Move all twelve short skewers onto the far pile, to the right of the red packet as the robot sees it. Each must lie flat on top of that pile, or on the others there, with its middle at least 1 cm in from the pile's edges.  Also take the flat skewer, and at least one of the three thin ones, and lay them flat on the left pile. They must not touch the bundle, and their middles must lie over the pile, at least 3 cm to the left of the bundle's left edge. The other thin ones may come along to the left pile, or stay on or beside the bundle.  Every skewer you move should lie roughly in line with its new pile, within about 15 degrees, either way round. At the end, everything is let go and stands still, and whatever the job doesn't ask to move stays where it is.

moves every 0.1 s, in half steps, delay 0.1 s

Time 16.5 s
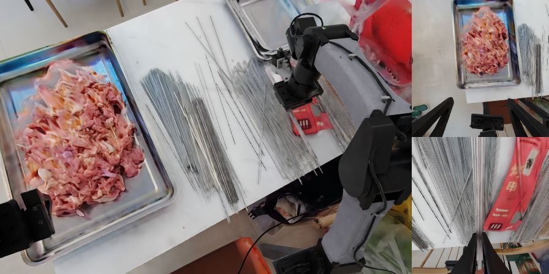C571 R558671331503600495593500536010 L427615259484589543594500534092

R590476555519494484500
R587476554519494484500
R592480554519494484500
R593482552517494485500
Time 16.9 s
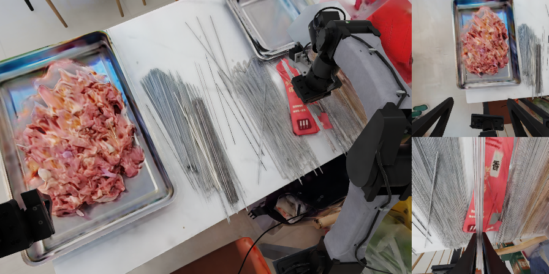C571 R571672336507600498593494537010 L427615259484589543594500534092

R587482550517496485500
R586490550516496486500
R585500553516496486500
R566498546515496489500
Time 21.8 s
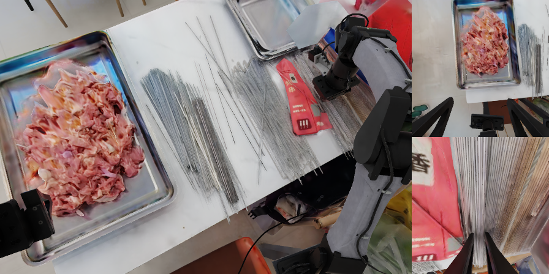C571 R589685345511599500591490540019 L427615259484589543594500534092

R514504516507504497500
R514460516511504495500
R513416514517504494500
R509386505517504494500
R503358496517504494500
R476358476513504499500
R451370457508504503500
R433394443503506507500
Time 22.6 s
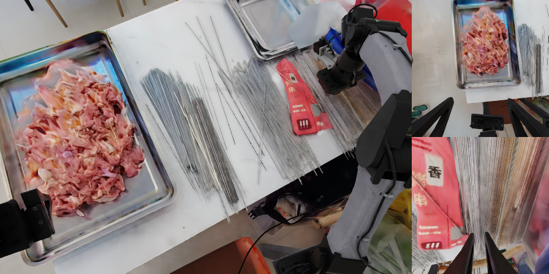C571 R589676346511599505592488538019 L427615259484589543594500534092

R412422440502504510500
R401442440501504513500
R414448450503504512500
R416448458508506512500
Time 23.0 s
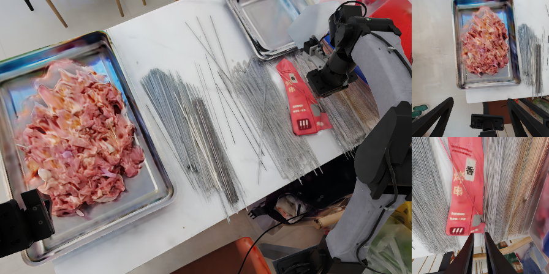C571 R577670340509600504592490538019 L427615259484589543594500534092

R414448458510506513500
R419450463512506512500
R415450469513506514500
R413452470514508516500
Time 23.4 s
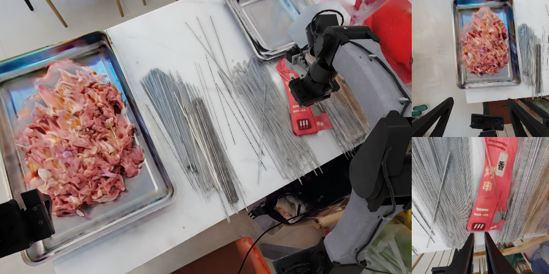C571 R565670333505600501593495537019 L427615259484589543594500534092

R418452470514508516500
R413452466514508516500
R411452466514506516500
R417454468512506516500
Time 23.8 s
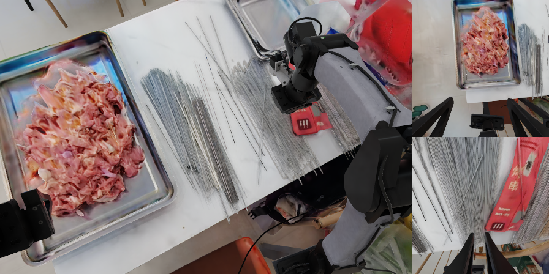C571 R553671328501600501593498536019 L427615259484589543594500534092

R414454467512506516500
R413456466510508517500
R418456466510508517500
R415454465511508519500
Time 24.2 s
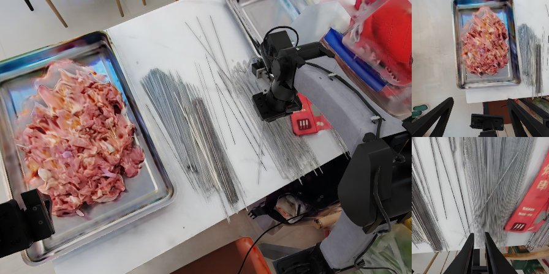C571 R540671322498600501593502536019 L427615259484589543594500534092

R414454463511508519500
R417454464511508519500
R412454464509508520500
R412456464509508520500
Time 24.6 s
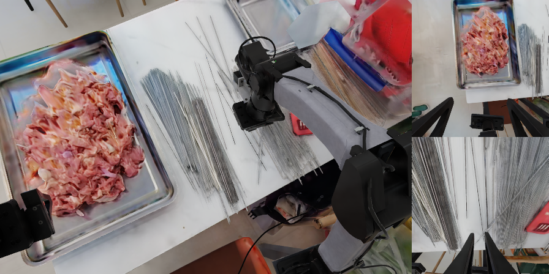C571 R527671316493600500594507534019 L427615259484589543594500534092

R420456467508508518500
R422472466505506515500
R425488467501506511500
R434496471500506509500
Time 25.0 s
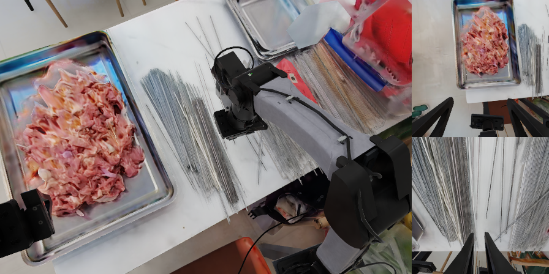C571 R516671311490599500594510533019 L427615259484589543594500534092

R439510473498506505500
R446518479500506504500
R456510487502506504500
R469510495503504505500
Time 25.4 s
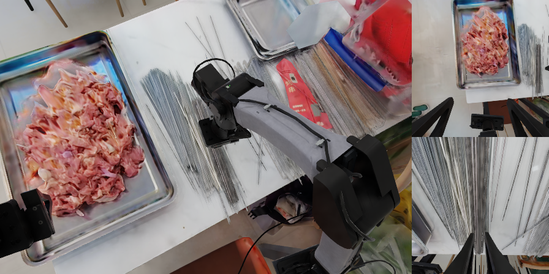C571 R508675307490599499594510532019 L427615259484589543594500534092

R480512500504504505500
R486516502504504505500
R488508499
R488504499
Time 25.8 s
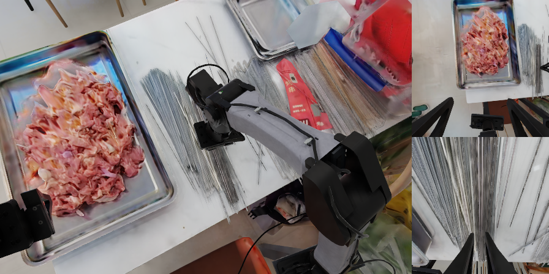C571 R506679307489599499595511531019 L427615259484589543594500534092

R488502499
R490502498
R497494499503498501500
R503484501
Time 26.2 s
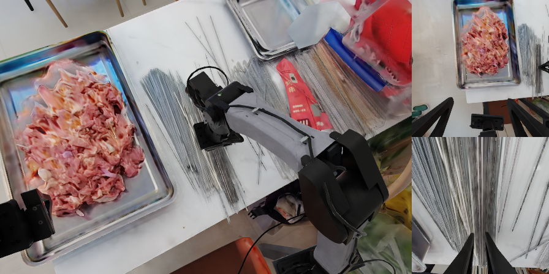C571 R505682308489599500595511530019 L427615259484589543594500534092

R503480501
R503480501
R498480501
R497480499
R497480499
R497480499
R498480501
R497480499
R498482501
R498482501
R498482501
R498482501
R498482501
R499496498500498500495
R501506497499500498495
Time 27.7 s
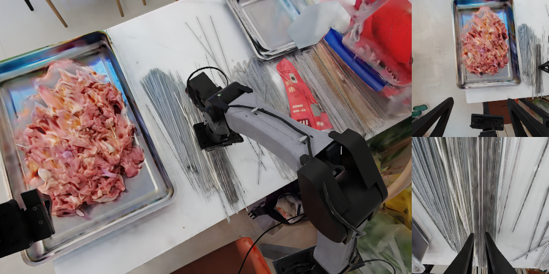C571 R505682307489599500594511531018 L427615259484589543594500534092

R503516496496500497495
R505522496494502496500
R503522496494502496500
R505526496493502494500
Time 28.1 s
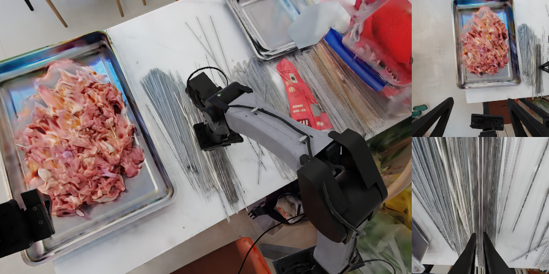C571 R505682307489599499594511531013 L427615259484589543594500534092

R504528494493500494500
R504528494493500494500
R504526494493500494500
R505526496493502494500
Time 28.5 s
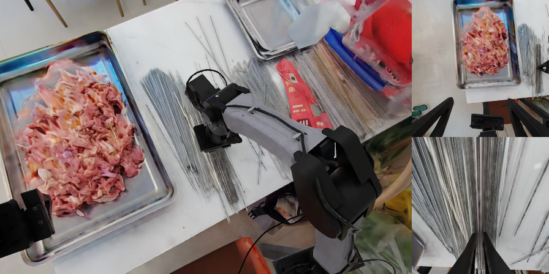C571 R506685307491600497595510531013 L427615259484589543594500534092

R505520496494502496500
R505520496496502495500
R502520495496500495500
R502520495496500495500
R505520496494502496500
R505520496494502496500
R505520496494502496500
R502520495496500495500
R505520496496500495500
R505520496496500495500
R505520496494502496500
R502520495494502496500
R502520495494500496500
R502520495496500495495
R505520496496502495495
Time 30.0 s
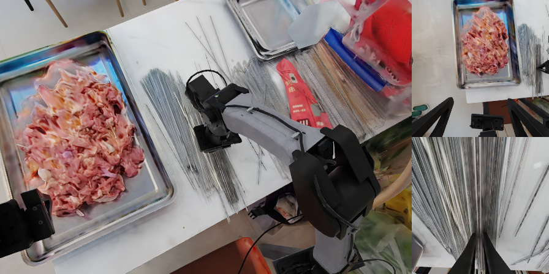C571 R506685307491600497595509531011 L427615259484589543594500534092

R503520496494502496495
R503520496495502498495
R500520496
R499520494
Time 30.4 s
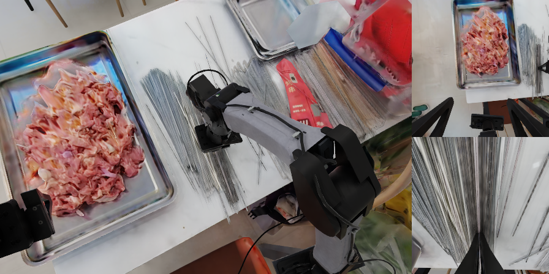C571 R507685307492600497595508530003 L427615259484589543594500534092

R499520494
R499520494
R500520496495500498506
R500520496
R500520496
R500520496
R500520496
R500520496
R500520496
R500518496
R500518496
R500518496
R500518496
R499518494
R501518493
R502478495498500501500
R502438495502500504500
R506410489
R509380482
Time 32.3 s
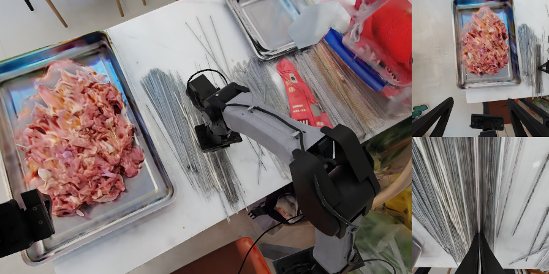C571 R507685307493600496595508530003 L427615259484589543594500534092

R541362494507500501500
R573354505510498498500
R594382516510496493500
R605412521508496489500
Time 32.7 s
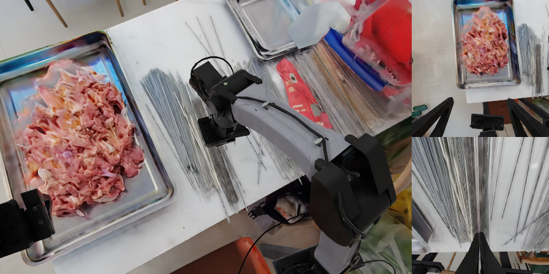C571 R510672308491600498595509531003 L427615259484589543594500534092

R596440517507494486500
R593454518507492486500
R591456524507492488500
R587458525509494487500
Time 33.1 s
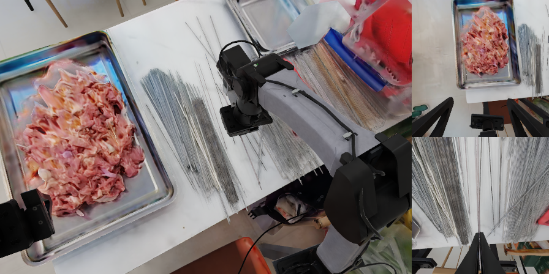C571 R524669313496600497595505531003 L427615259484589543594500534092

R590468526507494486500
R588478527504492485500
R586486528502492486500
R589486534504492485500
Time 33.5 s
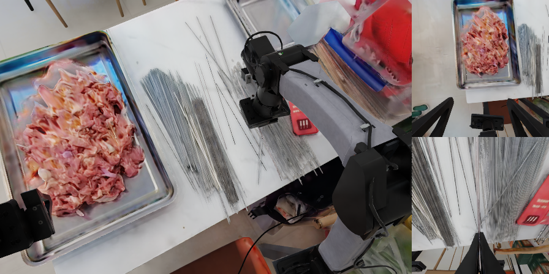C571 R536669318500600499595501531003 L427615259484589543594500534092

R589488538503492483500
R581486537504492485500
R583482541507492486500
R585480540508492485500
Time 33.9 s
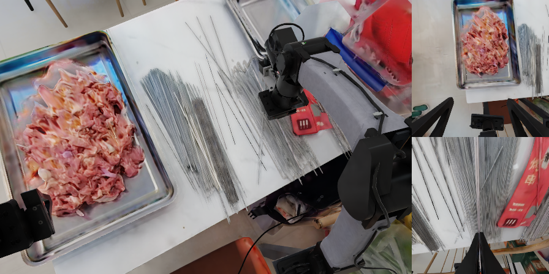C571 R548670324504600499594497533003 L427615259484589543594500534092

R584480542508492485500
R586480546511492486500
R586480550511492486500
R583480549511492486500
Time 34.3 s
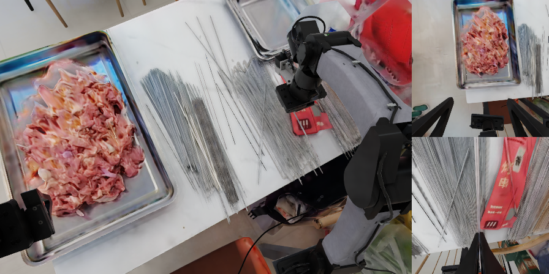C571 R560671330508600500594493534003 L427615259484589543594500534092

R585478553513494485500
R587480550510494484500
R584478547510494484500
R586482548510494484500
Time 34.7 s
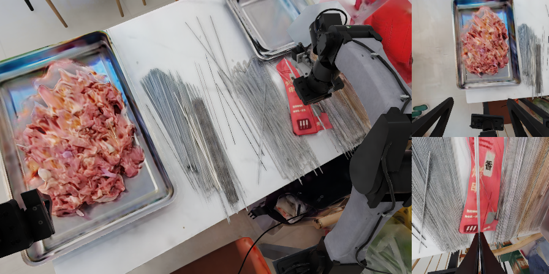C571 R573671336511599502593488535003 L427615259484589543594500534092

R586484548510494484500
R580484544510494484500
R579494547509494487500
R578504548507496488500
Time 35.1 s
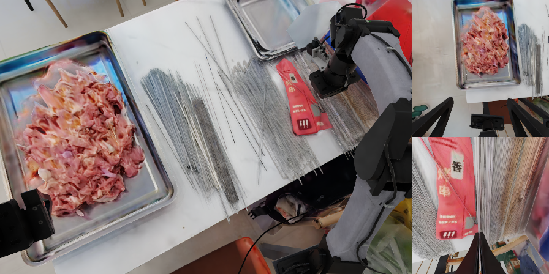C571 R584673342515599504592485536003 L427615259484589543594500534092

R561500540508496489500
R543516526505496491500
R528522518503496492500
R520524515503498492500
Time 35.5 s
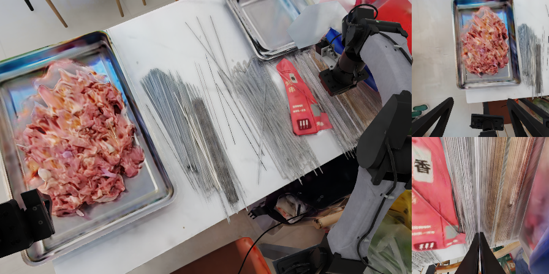C571 R592678346516599504591484538003 L427615259484589543594500534092

R519530511504500494500
R517526508504500494500
R516522506504500494500
R517518508504502494500
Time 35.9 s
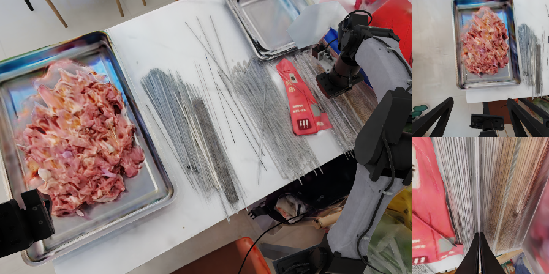C571 R592684347516599504591483539003 L427615259484589543594500534092

R515516508504502494500
R516516506501502493500
R507510506503502496500
R498506505502504499500
R498506505
R500506504
R502506504
R502506504
R502506504
R504506505
R504506503
R504506503
R502506504
R502506504
R502506504
R504506505
R504506505
R503506505502504499514
R502506504502504499507
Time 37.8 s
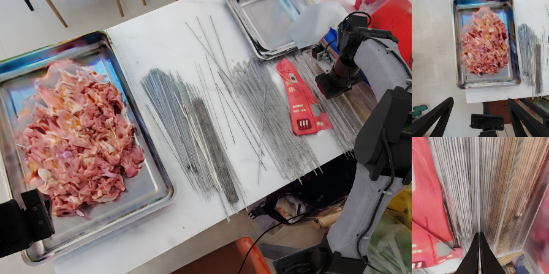C571 R593685347517598505590483539005 L427615259484589543594500534092

R501506502
R498508501
R500508500
R500508500
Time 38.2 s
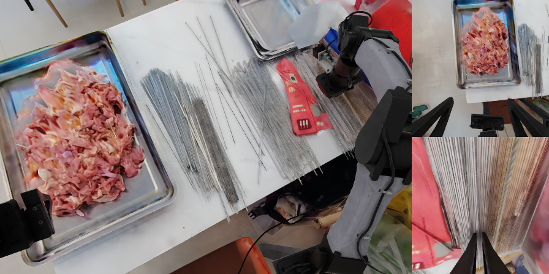C571 R593684348517598505591482538010 L427615259484589543594500534092

R500508500
R499464498504504498500
R499420498510504498500
R494392492510504498500
R489364485510504498500
R463356482512504501500
R436360481512504503500
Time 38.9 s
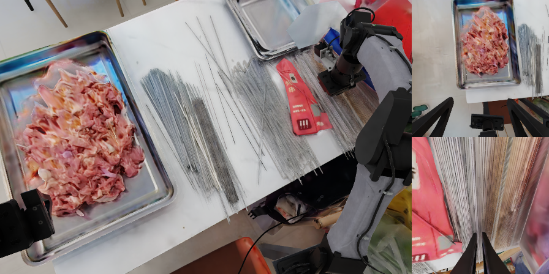C571 R593680348517598505591482537010 L427615259484589543594500534092

R421378477510504507500
R409408476507506510500
R408428474505508511500
R417436475507510510500
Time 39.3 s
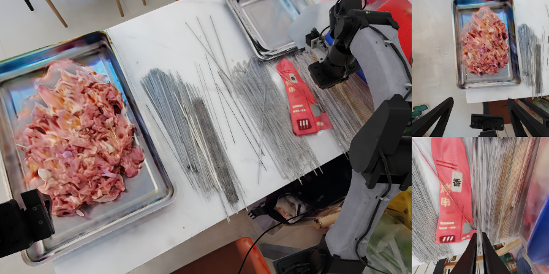C571 R581671347515599507591484538010 L427615259484589543594500534092

R415440478507510510518
R413444479509510509518
R420446480507510510510
R418458481504510509500
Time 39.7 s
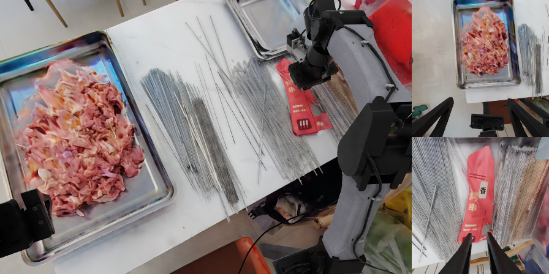C571 R567671346511599507592487536027 L427615259484589543594500534092

R421468482502510510500
R422476484502510508500
R416478486502510508500
R413480488500510509500
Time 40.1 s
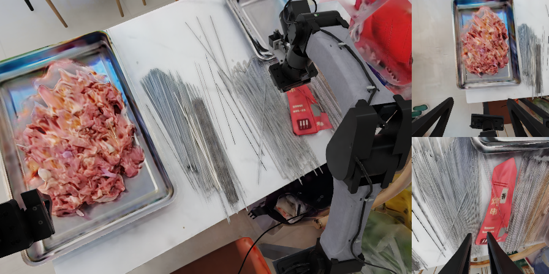C571 R554671345508599507593490534027 L427615259484589543594500534092

R418482490500510509500
R419484487500510509500
R418482485499510507500
R423480487499510507500
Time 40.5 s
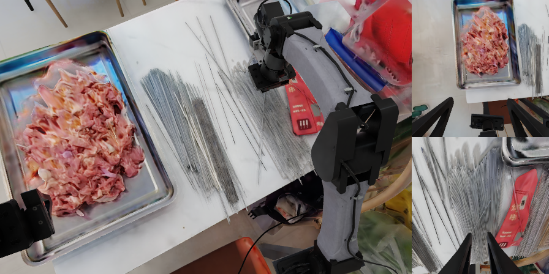C571 R541672345504600508594494532027 L427615259484589543594500534092

R419480487500510509500
R417480484500510509500
R426480484499510507500
R421482486499510507500
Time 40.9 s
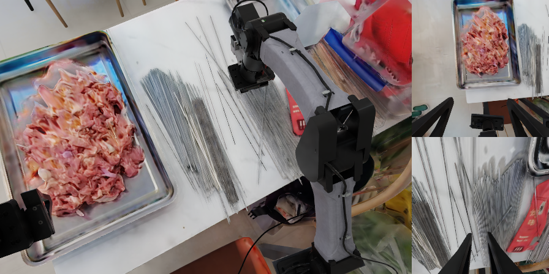C571 R527672345500600509595497531027 L427615259484589543594500534092

R418484485499510507500
R431484484498510505500
R428490483497508504500
R426494484497508504500
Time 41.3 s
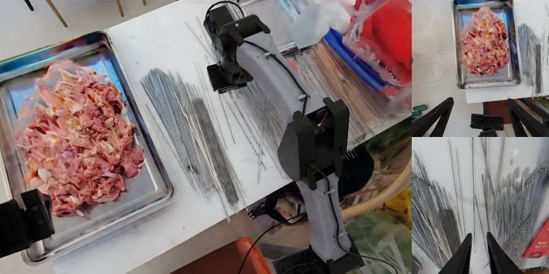C571 R514673345497599511596500529027 L427615259484589543594500534092

R449492486496506502500
R458504491498506501500
R468510497501506502500
R477506502503506501500
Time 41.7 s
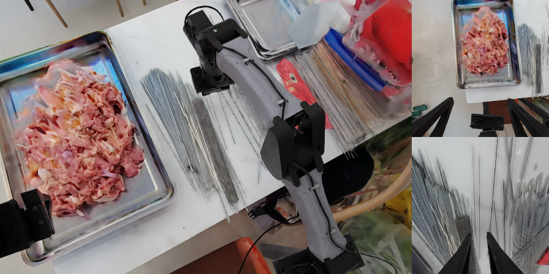C571 R504676345496599511596501528027 L427615259484589543594500534092

R484512503
R486512507
R488512508505502502500
R491512504
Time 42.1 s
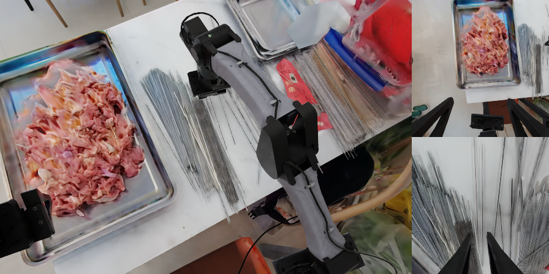C571 R503681345497600509596501526027 L427615259484589543594500534092

R492510506
R491510504
R491508504
R500496504
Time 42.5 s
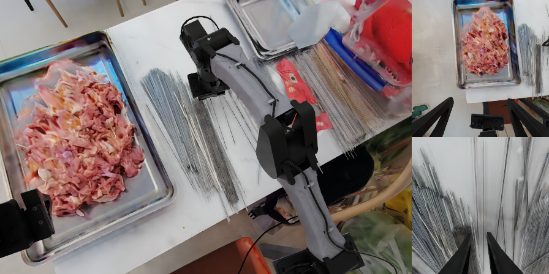C571 R502684345497599510596501526027 L427615259484589543594500534092

R510486507503500496500
R509482505
R507482506
R506480504
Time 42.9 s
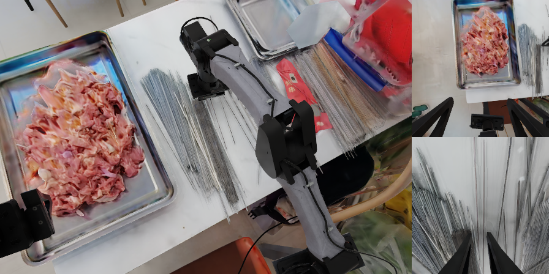C571 R502685346496599510596501526027 L427615259484589543594500534092

R506478504
R506478504
R506478504
R506478504
R506478504
R505480502
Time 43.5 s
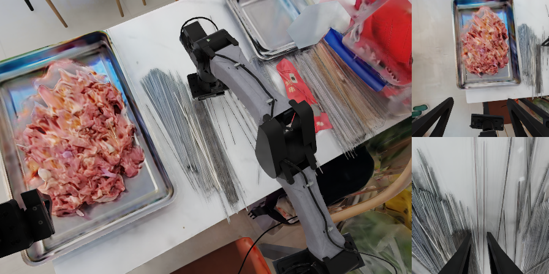C571 R502684346496599510596501526027 L427615259484589543594500534092

R506484499
R505488497
R505488497
R505488497
R505488497
R505488497
R505488497
R506488499
R506488499
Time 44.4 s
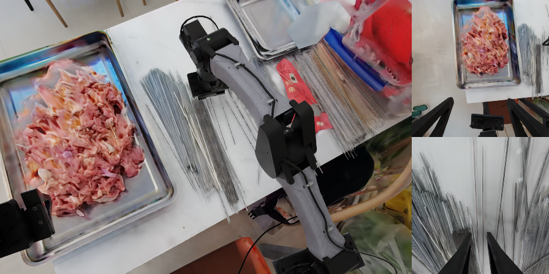C571 R502684346497599511596500526027 L427615259484589543594500534092

R503488501
R500488500
R500488500
R502490499
